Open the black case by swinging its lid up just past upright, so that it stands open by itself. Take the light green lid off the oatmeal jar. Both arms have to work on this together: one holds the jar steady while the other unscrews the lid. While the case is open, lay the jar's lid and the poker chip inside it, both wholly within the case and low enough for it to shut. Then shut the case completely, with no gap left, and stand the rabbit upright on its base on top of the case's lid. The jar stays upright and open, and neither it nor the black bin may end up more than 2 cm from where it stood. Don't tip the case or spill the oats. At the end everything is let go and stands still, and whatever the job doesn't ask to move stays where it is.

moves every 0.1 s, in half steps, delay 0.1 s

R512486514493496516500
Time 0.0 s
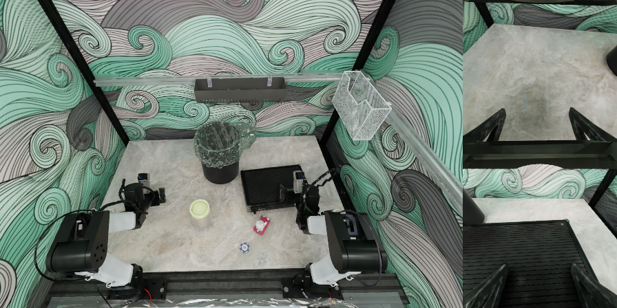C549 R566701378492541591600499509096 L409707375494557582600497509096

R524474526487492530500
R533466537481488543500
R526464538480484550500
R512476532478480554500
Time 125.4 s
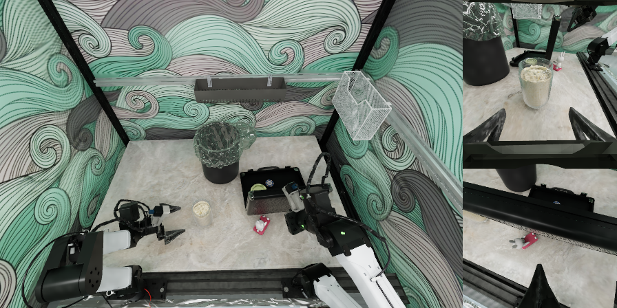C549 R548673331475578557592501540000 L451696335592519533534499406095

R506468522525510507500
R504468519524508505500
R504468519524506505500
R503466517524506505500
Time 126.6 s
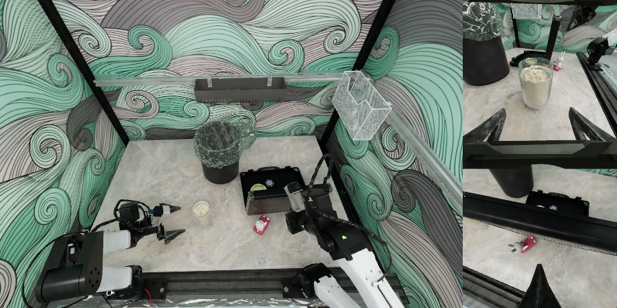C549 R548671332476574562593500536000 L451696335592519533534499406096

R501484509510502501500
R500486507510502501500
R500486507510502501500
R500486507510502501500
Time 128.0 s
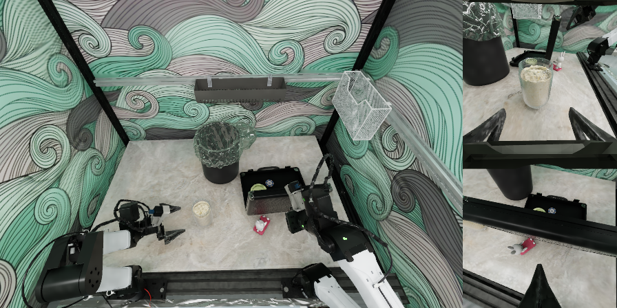C549 R548670333476573564593500535000 L451696335592519533534499406096

R497468564513508502500
R493448576524508505500
R492426583532508507500
R493420589534508508500
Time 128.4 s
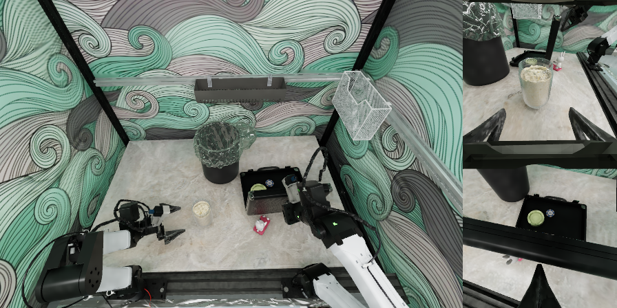C549 R547671341478573564594500533000 L451696335592519533534499406096

R494420591532510507500
R497428599531510505500
R497434603527510503500
R497444608523510503500
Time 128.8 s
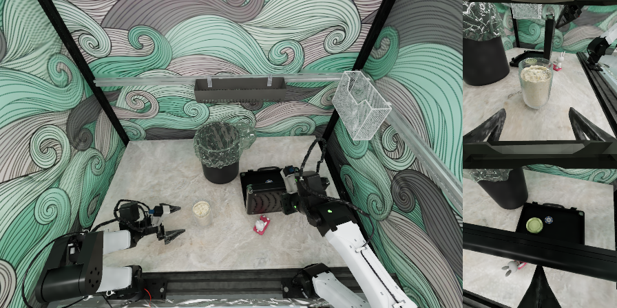C549 R547669348479574564595500531000 L451696335592519533534499406096

R497454608520510502500
R497466608517510502500
R496478606514508501500
R497490603512508500500
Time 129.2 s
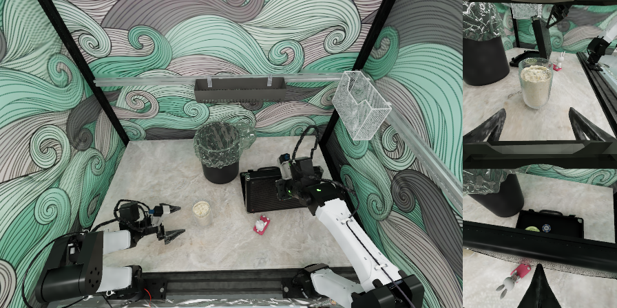C549 R545670360481576563596500528000 L451696335592519533534499406096

R497500599509508499500
R497512596506506499500
R499520591502506499500
R498528584499506498500
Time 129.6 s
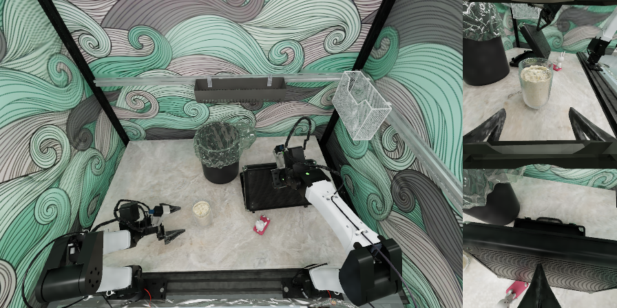C549 R544674375484577561597500526000 L451696335592519533534499406096

R499534579499504498500
R498542573499504498500
R499548567496504498500
R499554563496504498500
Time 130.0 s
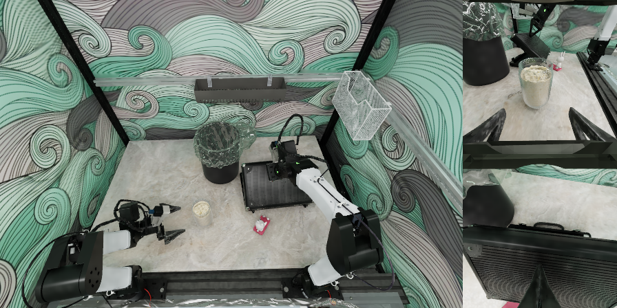C549 R543682384485580559597500525000 L451696335592519533534499406096

R499558558494502497500
R499560551495502499500
R498562545494502497500
R500560532494502497500
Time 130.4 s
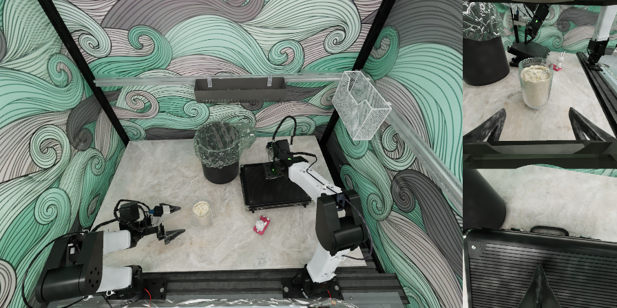C549 R542693392487583555597500524000 L451696335592519533534499406096

R500558523492502498500
R502538515
R502532508495500499500
R505528504495500499500
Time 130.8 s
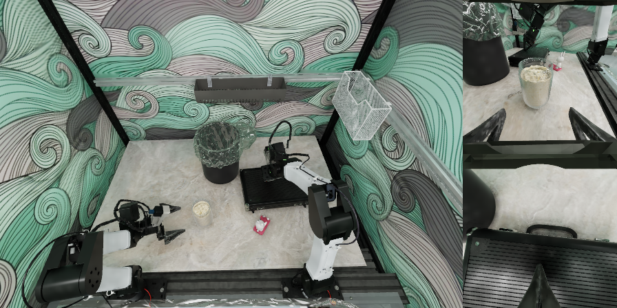C549 R542702394488586550597500524000 L451696335592519533534499406096

R504530502495500499500
R504532500494500497500
R507540496491500496500
R506546494489500497500
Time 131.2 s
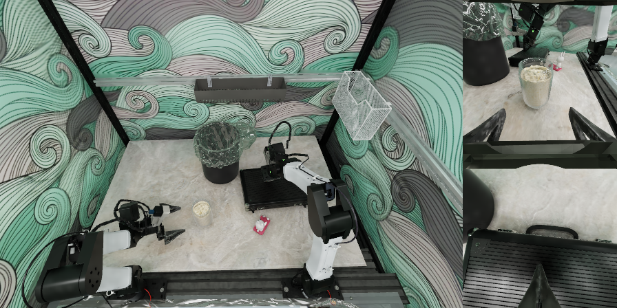C549 R542703394488586550597500524000 L451696335592519533534499406096

R505550493486500496500
R506556490486500496500
R506554487486500496500
R507554484484500496500
R507550484484500496500
R507548484484500496500
R507548484484500496500
R507548484484500496500
R507548484485500497500
R507548484486500496500
R507548484486500496500
R509548483485500495500
R507548484485500495500
R507548484486500496500
R507504480489500497500
R504460475495500499500
R499438445497490499500
R493414419503480501500
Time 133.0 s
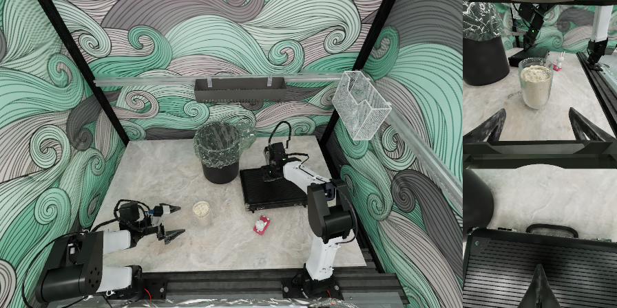C549 R542702393488587548597500524000 L451696335592519533534499406096

R490420406506472503500
R484442401504466502500
R480474401501464502500
R480492421497468499500
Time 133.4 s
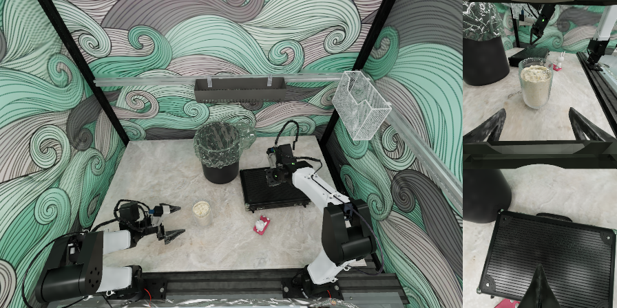C549 R542691378482585549594500534000 L451696335592519533534499406096

R480488421498468501514
R480478421501468502506
R480474410501466502500
R482476425501470502514
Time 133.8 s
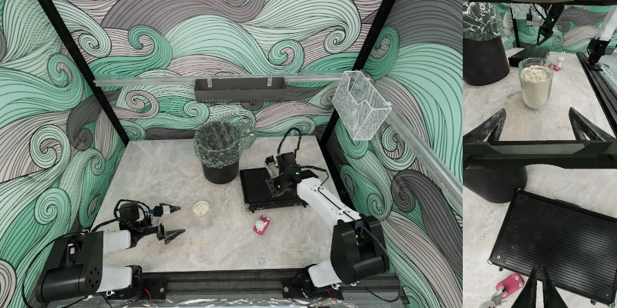C549 R540690368477586546589501545006 L451696335592519533534499406096

R484482444501476502519
R487492457498480501530
R489496460497482502520
R489492460498484501530
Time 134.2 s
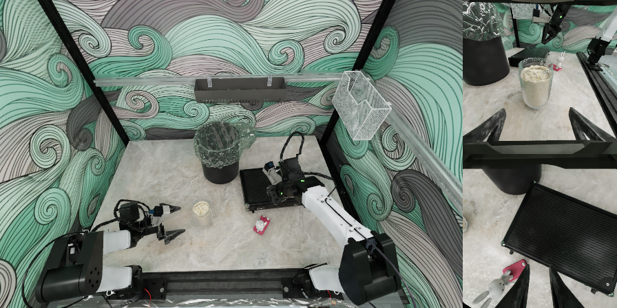C549 R539688360472586544585501553035 L451696335592519533534499406096

R490490462499484503520
R488486447501480502522
R487484434499476503513
R482484413499470503507
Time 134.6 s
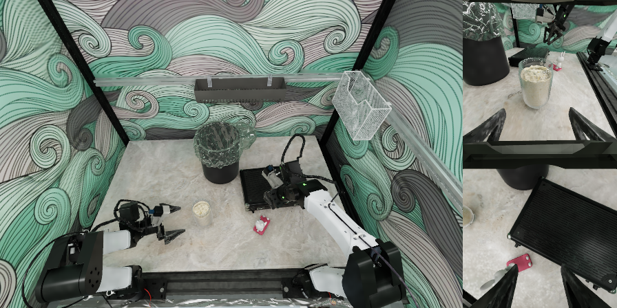C549 R538687355470586542582501558068 L451696335592519533534499406096

R481486403498466501500
R483492402498464501500
R486496416496468500500
R488510431496472500500
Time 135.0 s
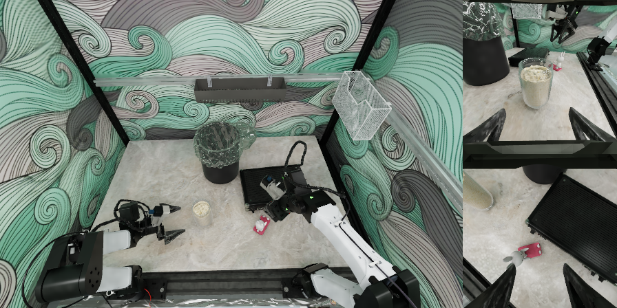C549 R536685341463585538572500570072 L451696335592519533534499406096

R487522445497474499500
R487528452497476499500
R487520461500478500500
R488512470501482502500
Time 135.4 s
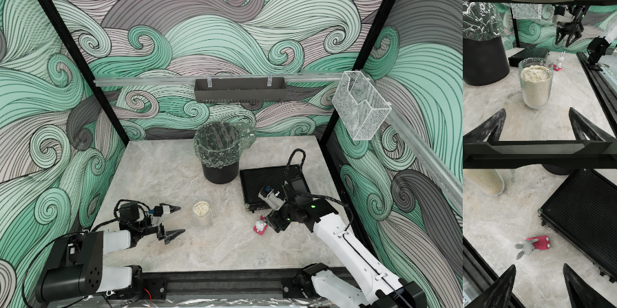C549 R535688335461586533566501575072 L451696335592519533534499406096

R488508475502484503500
R490506478502484503500
R489506481504484502500
R487504482505486504500
